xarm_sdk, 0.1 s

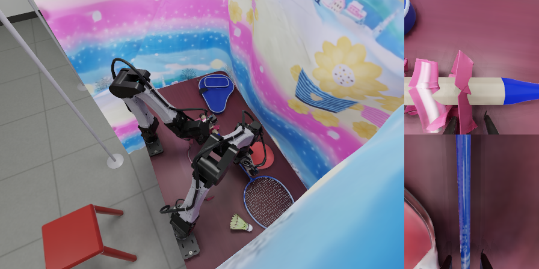R 338 -48 23, -2 0 -100, -98 -18 2, 23. L 270 134 34, 69 13 -72, 17 -98 -2, 23. Camera 17 -389 956, 20 49 -85, 92 -39 0
right.set_servo_cartesian([337.8, -48.2, 23.2, 178.7, 0.3, -79.5])
right.set_gripper_position(213)
left.set_servo_cartesian([269.7, 134.1, 34.2, -178.5, -44.3, 8.9])
left.set_gripper_position(209)

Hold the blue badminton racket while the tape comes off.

right.set_gripper_position(0)
left.set_servo_cartesian([269.6, 134.2, 34.2, -178.5, -44.3, 8.9])
left.set_gripper_position(160)
